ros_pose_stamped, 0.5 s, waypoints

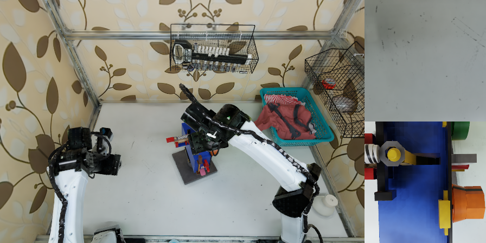R 284 -13 269, 39 7 -92, 25 -97 3, 75. L 241 332 213, 46 -7 -89, -14 -99 0, 78. Camera -120 54 893, 63 2 -78, 1 -100 -2
right_pose: {position: {x: 0.2843, y: -0.0126, z: 0.2688}, orientation: {x: -0.971, y: -0.126, z: -0.202, w: 0.009}}
right_gripper: {position: 0.0749}
left_pose: {position: {x: 0.2414, y: 0.3320, z: 0.2134}, orientation: {x: 0.968, y: -0.069, z: 0.238, w: 0.019}}
left_gripper: {position: 0.0775}

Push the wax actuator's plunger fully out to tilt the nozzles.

right_pose: {position: {x: 0.3177, y: 0.0045, z: 0.2238}, orientation: {x: -0.966, y: -0.131, z: -0.222, w: 0.032}}
right_gripper: {position: 0.0757}
left_pose: {position: {x: 0.2409, y: 0.3319, z: 0.2132}, orientation: {x: 0.969, y: -0.069, z: 0.237, w: 0.020}}
left_gripper: {position: 0.0782}
